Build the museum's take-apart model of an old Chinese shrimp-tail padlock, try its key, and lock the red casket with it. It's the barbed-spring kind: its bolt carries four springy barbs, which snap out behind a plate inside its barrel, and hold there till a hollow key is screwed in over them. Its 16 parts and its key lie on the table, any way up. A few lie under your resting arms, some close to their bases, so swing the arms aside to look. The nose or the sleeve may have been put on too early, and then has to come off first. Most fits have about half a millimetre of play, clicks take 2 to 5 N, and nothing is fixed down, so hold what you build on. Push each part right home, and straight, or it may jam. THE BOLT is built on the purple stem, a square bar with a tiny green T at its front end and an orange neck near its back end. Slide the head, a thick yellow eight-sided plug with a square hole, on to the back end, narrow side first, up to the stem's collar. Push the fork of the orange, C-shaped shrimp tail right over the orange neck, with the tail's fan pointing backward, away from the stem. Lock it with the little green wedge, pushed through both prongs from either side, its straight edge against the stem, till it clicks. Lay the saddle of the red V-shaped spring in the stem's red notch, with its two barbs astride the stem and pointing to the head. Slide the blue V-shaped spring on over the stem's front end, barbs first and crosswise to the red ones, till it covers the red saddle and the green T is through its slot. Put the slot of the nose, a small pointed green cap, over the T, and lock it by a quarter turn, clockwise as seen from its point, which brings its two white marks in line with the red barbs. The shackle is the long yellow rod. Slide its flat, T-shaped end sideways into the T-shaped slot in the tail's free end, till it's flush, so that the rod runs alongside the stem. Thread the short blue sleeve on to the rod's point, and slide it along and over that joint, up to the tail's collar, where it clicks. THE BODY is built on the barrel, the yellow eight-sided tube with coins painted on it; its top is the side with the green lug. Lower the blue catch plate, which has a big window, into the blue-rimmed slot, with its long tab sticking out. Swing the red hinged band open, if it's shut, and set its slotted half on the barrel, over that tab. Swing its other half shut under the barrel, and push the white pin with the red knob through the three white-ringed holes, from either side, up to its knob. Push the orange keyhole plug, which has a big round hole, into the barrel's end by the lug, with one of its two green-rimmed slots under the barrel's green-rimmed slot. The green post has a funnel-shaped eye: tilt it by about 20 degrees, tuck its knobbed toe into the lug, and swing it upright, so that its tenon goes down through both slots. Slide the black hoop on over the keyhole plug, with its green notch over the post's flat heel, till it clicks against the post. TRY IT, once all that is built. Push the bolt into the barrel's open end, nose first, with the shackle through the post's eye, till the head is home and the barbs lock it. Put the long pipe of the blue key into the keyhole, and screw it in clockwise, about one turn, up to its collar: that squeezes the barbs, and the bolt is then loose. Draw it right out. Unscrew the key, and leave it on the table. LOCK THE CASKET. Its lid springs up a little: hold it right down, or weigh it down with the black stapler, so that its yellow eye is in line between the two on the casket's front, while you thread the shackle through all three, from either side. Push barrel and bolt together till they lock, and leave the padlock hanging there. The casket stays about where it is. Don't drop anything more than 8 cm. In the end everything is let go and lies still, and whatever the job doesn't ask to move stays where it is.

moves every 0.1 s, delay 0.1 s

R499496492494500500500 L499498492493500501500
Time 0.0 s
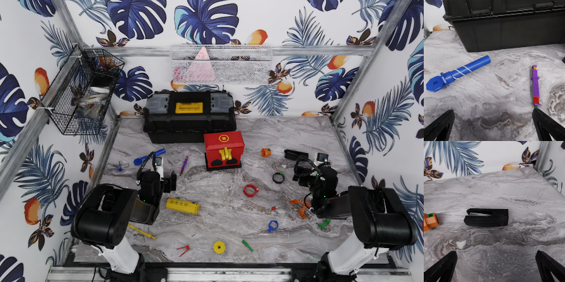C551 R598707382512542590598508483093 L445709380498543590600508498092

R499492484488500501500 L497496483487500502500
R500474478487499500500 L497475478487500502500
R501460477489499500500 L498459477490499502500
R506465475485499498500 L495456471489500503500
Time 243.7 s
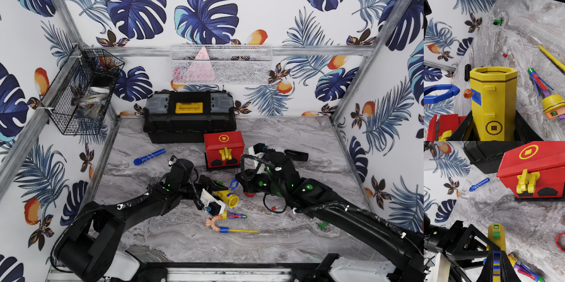C551 R519671351437557553577554533009 L510690345589543513472576441041

R501507494
R501504495
R501502497
R501503497
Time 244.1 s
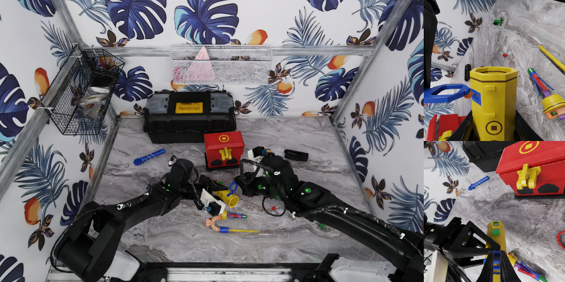C551 R519673350438557554577554533009 L510690345589543513472576441041

R501503497
R501504497
R501502497
R502501498
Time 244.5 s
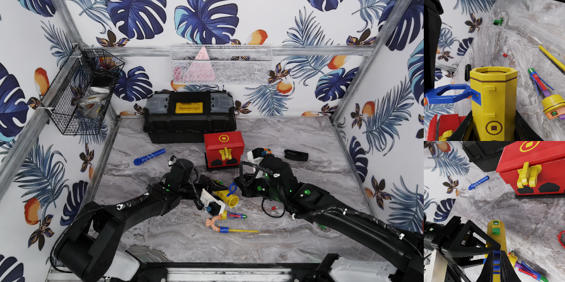C551 R518674349438556554577554533009 L510690345589543514472576441041

R502501498
R502502498
R502502498
R502501499
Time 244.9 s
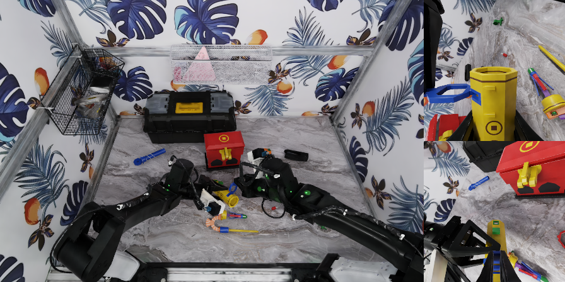C551 R519674349438556554577554533009 L510690345589543514472576441041

hold
hold
hold
hold
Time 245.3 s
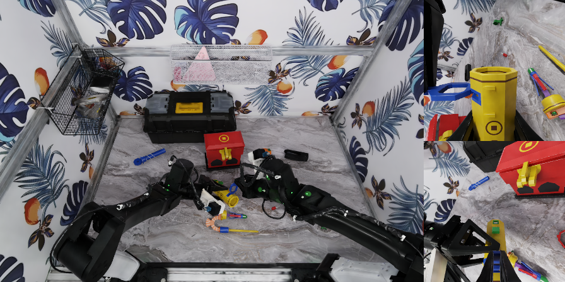C551 R519674349437556555577555533009 L510690345589543514472576441041

hold
R500502499
R500503498
R499503498
R499503497
R498503497
R498504497
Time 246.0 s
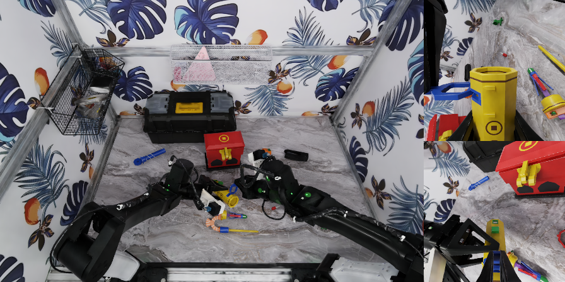C551 R519675348437556555577554533009 L510690345589543513472576441041

R498505495
R497507494
R497507493
R497507493
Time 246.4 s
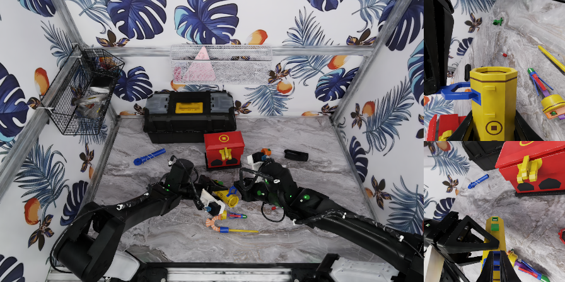C551 R518676347437556555577554533009 L510690345589543513472576441041

R497507494
R496507494
R497507495
R498508495
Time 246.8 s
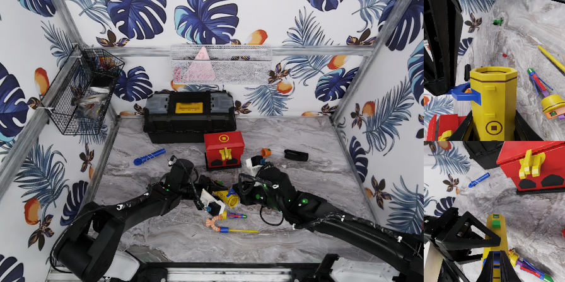C551 R517678345437555555577555533009 L510690345589543513472576441041

R498507495
R498507495
R498506496
R499505497
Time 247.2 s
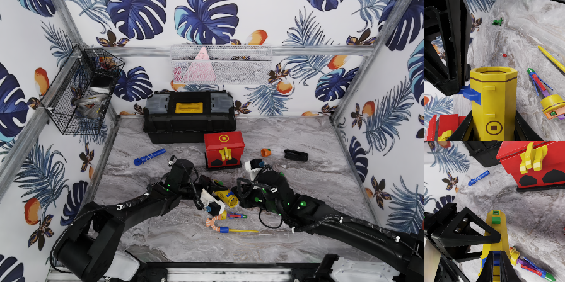C551 R516680344437555555577555533009 L510690345589543513472576441041

R499505497
R499505497
R499504497
R500503498
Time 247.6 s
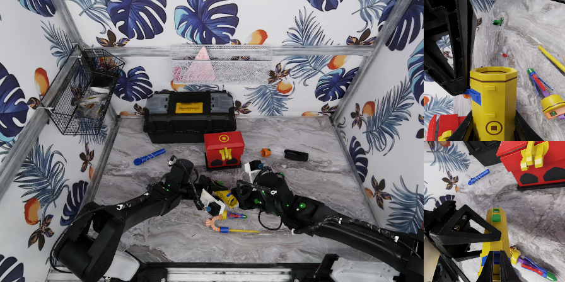C551 R516681343437555555577555533009 L510690345589543513472576441041

R500502499
R500502499
R500502499
R500502499
hold
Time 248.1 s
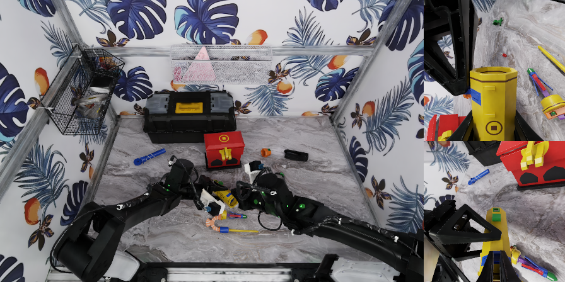C551 R516681343437555555577555533009 L510690345589543513472576441041

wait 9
R500502499
R500502499
R500502499
R500503499
R500502499
R500502499
R500502499
R500503499
R500502499
R500502499
R500502499
R500502499
R500502499
R500502499
R500502499
R500502499
hold
hold
hold
hold
hold
hold
R500501500500500500514
R500500500500500500513
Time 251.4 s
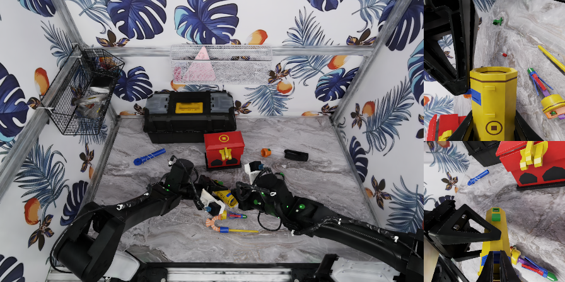C551 R516681343438555555577555533010 L510690345589543513472576441041

R500500500500500500510
R499497500
R499497500
R499497500
R499497500
R499497500
R499497500
R499497500
R499497500
R499497500
R499497500
R499497500
R499497500
R499497500
R499497500
R499497500
R499497500
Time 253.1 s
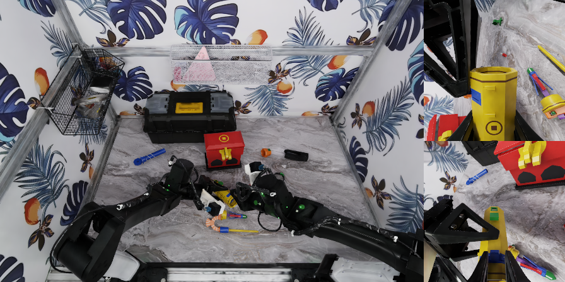C551 R516682343438556555578554532021 L509690345589543513472576441041

R499498500
R499498501
R499498501
R499498500
R499498500
R499498500
R499498500
R499498500
R515496487501496494500 L487501487499501501490
R532494474502493487500 L474502473498502501490
R533497484506488475500 L466502467499501501490
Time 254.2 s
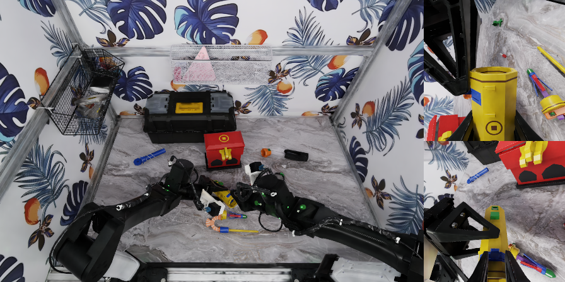C551 R517681340437557553577554534021 L509689344590542514473576441041

R527503504511485466500 L463505466499501501490
R519517522511481458500 L475512473497502503490
R519528530510478454500 L485517479495503504490
R523534529508474453500 L493518484494504505490
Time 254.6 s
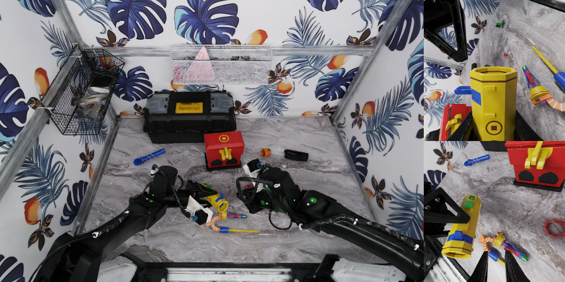C551 R522679340445569547580530551021 L500685338591538518477580445041

R524528527507470455500 L494518486494503505490
R525526527504466458500 L494518487494503504490
R527528525501464459500 L494517487494502504490
R530530523497462461500 L495515489494502504490
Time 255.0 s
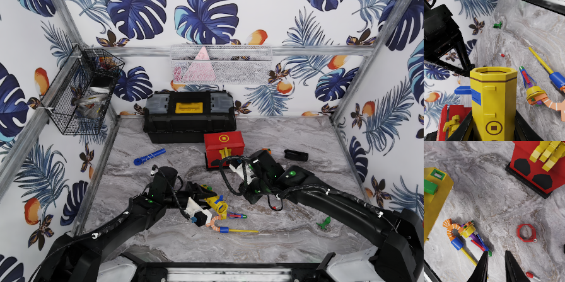C551 R525686349463586535567498574021 L500686337590540517475579445041

R532531519494460462500 L497510491495501503490
R534532517491458466500 L498505495497501501490
R537532515487457468500 L499502497
R533533520488461474500
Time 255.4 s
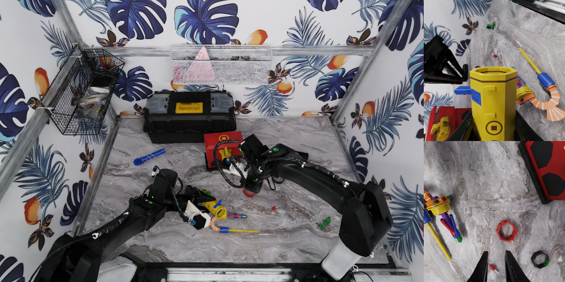C551 R529694357481596519533488594021 L498690335589543514472576442041

R527532527490465479500
R525542515491475484500
R525551502490484486500
R523541494492491489500
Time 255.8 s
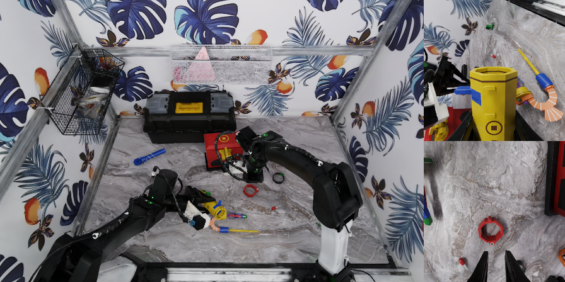C551 R533703366492599506503494600021 L498690334589543513472576441041

R519528495495495491500
R516515499498497493500
R514510500499499494500
R515510499499499494500
